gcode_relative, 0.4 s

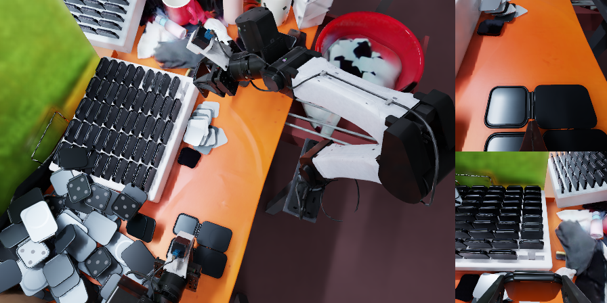R 335 -323 173, 83 7 -55, 9 -100 -1, 58. L 225 43 29, 1 -81 -58, -100 -3 3, 0. Camera 146 7 770, 11 -28 -96, -93 -36 0

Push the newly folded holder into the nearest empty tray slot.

T1 G91 G1 X36.4 Y2.5 Z-5.6 A0.8 B-8.7 C-0.3 S47.3
T2 G91 G1 X0.1 Y0.8 Z-17.2 A-0.1 B-0.4 C0.6 S0.0
